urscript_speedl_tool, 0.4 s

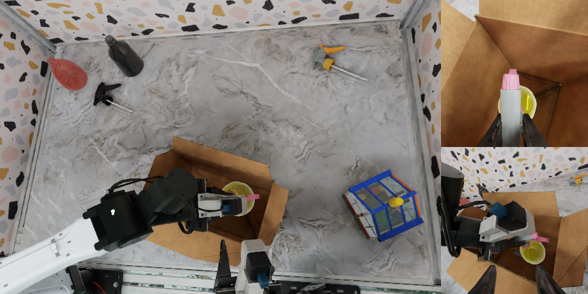R -71 564 -20, -22 40 89, 94 34 8, 44. L -104 665 71, 63 75 16, 2 19 -98, 20. Camera 844, -17 95 27, 98 17 0

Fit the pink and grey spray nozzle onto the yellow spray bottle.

speedl(in_tool([0.000, 0.000, 0.000, 0.00, 0.00, 0.00]), a=5) # right
rq_move(130) # right
speedl(in_tool([-0.019, 0.004, 0.014, -0.05, -0.03, -0.02]), a=5) # left
rq_move(255) # left
